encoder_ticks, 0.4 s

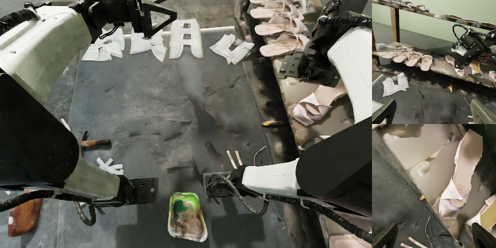R joints -25 93 76 -49 25 -2, 313 -413 351, 16 -55 -82, -52 -75 40, 93. L joints -2 105 85 -4 77 12, 436 10 491, 18 -98 -9, -96 -20 20, 94. Camera 59 -1 745, 29 -6 -95, -7 -100 4
1758,3110,2917,1496,2333,2028,93,2027,3241,3015,2002,2921,2183,94

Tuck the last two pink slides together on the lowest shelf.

done
